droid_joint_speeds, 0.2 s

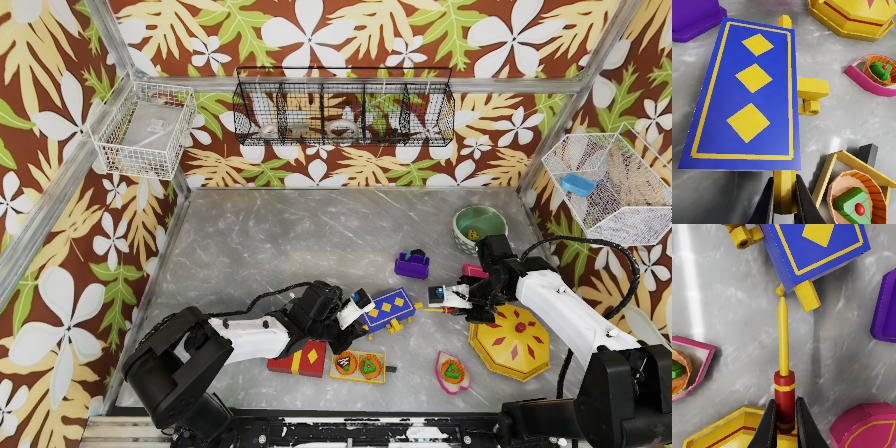R joints 6 79 54 -54 -16 -82, 255 -224 97, 14 29 -95, 99 -2 14, 12. L joints -43 90 33 13 24 8, 221 0 58, 20 -75 -63, -91 -39 18, 15. Camera -117 59 888, 63 0 -78, 0 -100 0

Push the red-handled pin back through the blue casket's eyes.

[0.01, -0.05, -0.39, 0.73, -0.17, -0.88, 1.00, 0.00, 0.00, 0.00, 0.00, 0.00, 0.00, 0.94]
